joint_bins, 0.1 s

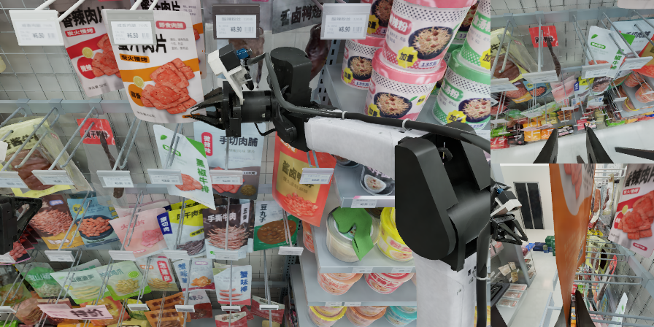R joints 28 114 91 21 -66 -2, 385 111 1580, -7 100 -1, 100 7 1, 3. L joints 56 49 61 -70 51 51, 204 340 1537, 83 -15 -54, -17 -98 1, 25. Camera -104 13 1908, 73 0 -68, 0 -100 0

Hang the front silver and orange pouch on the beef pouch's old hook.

129 126 125 129 129 128 0 128 128 128 128 128 128 70
